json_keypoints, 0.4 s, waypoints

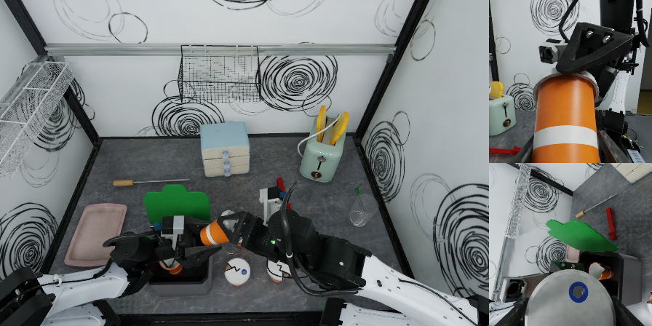R 163 -35 308, 54 74 -40, 11 -53 -84, 74. L 159 9 272, 10 -96 27, -100 -10 1, 53. Camera -132 -48 895, 63 -2 -77, -2 -100 1
{"right": {"points": [98.5, -123.7, 355.7, 157.6, -9.6, 346.8, 168.2, -59.6, 268.3]}, "left": {"points": [147.7, 123.9, 239.6, 122.9, 5.3, 272.1, 195.7, 12.4, 271.3]}}

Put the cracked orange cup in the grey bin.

{"right": {"points": [98.8, -124.0, 355.1, 158.7, -13.5, 341.1, 167.8, -55.8, 273.9]}, "left": {"points": [147.4, 123.9, 243.2, 135.2, 7.0, 278.0, 184.8, 12.4, 277.7]}}
